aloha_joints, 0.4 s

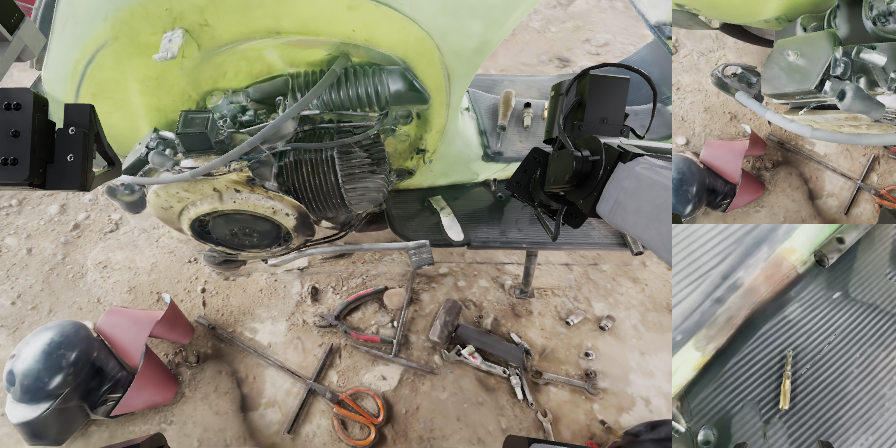R joints -8 86 58 -28 21 27, 366 -317 329, 47 -42 -77, -67 -75 0, 31. L joints 14 76 98 -85 7 11, 268 257 506, 45 0 -89, 1 -100 0, 92. Camera 55 0 755, 52 0 -86, 0 -100 0
[0.237, 1.324, 1.711, -1.485, 0.118, 0.199, 1.00, -0.137, 1.500, 1.020, -0.480, 0.372, 0.473, 0.34]

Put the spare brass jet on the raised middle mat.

[0.237, 1.324, 1.711, -1.485, 0.118, 0.199, 1.00, -0.167, 1.576, 0.982, -0.357, 0.350, 0.439, 0.35]
